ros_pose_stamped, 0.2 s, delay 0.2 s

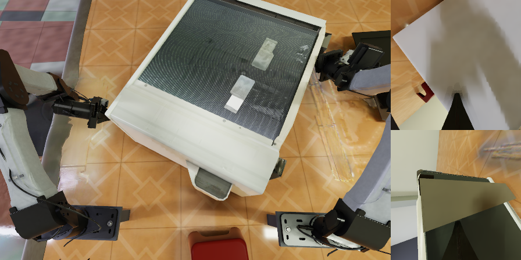R 592 -443 284, 86 16 -48, -42 -28 -86, 0. L 351 316 227, 1 -89 -46, 63 -35 69, 0. Camera 54 0 887, 36 2 -93, 3 -100 -1
right_pose: {position: {x: 0.5916, y: -0.4433, z: 0.2836}, orientation: {x: -0.713, y: 0.480, z: -0.366, w: 0.358}}
right_gripper: {position: 0.0000}
left_pose: {position: {x: 0.3511, y: 0.3162, z: 0.2274}, orientation: {x: 0.803, y: 0.290, z: -0.170, w: 0.493}}
left_gripper: {position: 0.0000}

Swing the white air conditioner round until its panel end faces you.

right_pose: {position: {x: 0.6012, y: -0.4441, z: 0.2665}, orientation: {x: -0.690, y: 0.518, z: -0.302, w: 0.405}}
left_pose: {position: {x: 0.3422, y: 0.2985, z: 0.2425}, orientation: {x: 0.811, y: 0.278, z: -0.158, w: 0.490}}
